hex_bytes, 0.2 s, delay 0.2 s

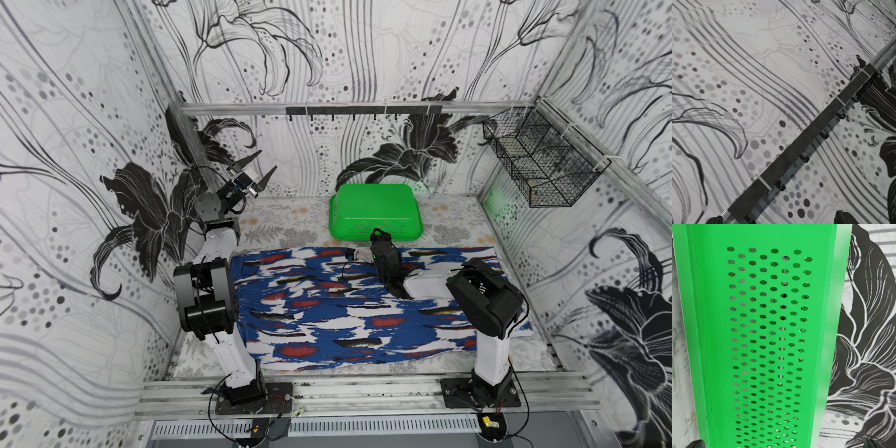R 139 775 561, -6 31 95, -3 -95 31, 72. L -191 461 591, 71 -37 59, 64 69 -34, 49. Camera 879, 0 78 63, 100 0 0

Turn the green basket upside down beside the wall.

80080080080080080036F80080080080080080073F
